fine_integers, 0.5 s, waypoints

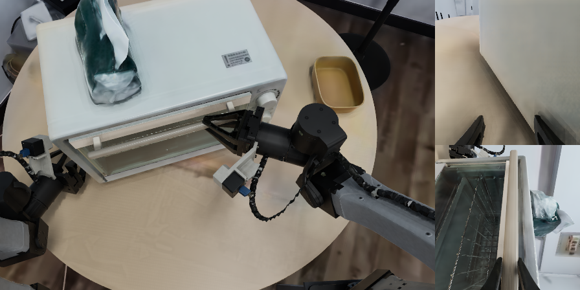R 313 -11 240, 36 93 -6, 4 5 100, 17. L 346 307 50, 89 -34 -30, -29 -93 21, 55. Camera 58 -3 730, 40 -4 -92, -5 -100 2
31333,-1122,24020,4153,20857,19760,1703,34636,30719,4972,22874,-1722,16023,5504

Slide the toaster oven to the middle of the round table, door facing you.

33912,-3793,23965,5018,20209,19100,0,34515,27416,6489,21969,-2773,15971,5638
